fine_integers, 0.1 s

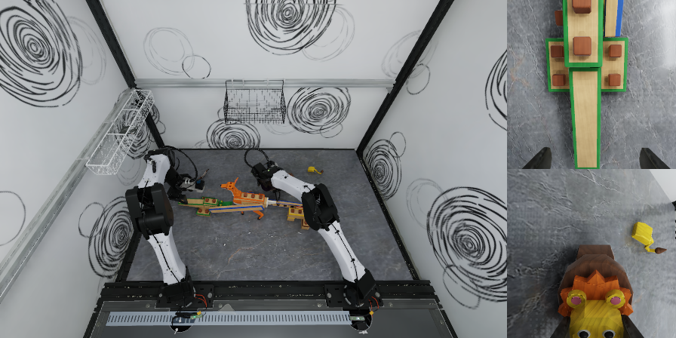R 488 -112 43, 52 -61 -60, 4 -68 73, 35. L 367 348 101, -4 -27 -96, -99 15 0, 64. Camera -126 65 886, 64 -1 -77, 0 -100 1
48814,-11232,4290,22637,3261,6169,3477,36710,34752,10097,19083,-22168,2622,6447

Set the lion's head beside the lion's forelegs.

48288,-11318,7151,22593,3542,6021,2243,37670,33908,14832,20193,-21072,3142,6512
